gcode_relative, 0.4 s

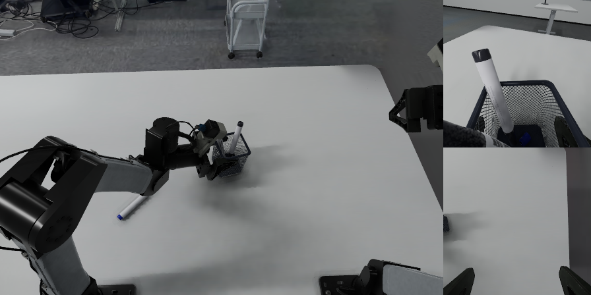R 272 -348 305, 48 2 -88, 2 -100 -1, 92. L 334 -14 78, 25 -92 -30, -96 -28 7, 75. Camera -2 16 698, 49 -2 -87, -4 -100 0

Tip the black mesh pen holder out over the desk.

T2 G91 G1 X-14.6 Y-2.4 Z8.1 A10.5 B1.9 C-6.9 S63.8
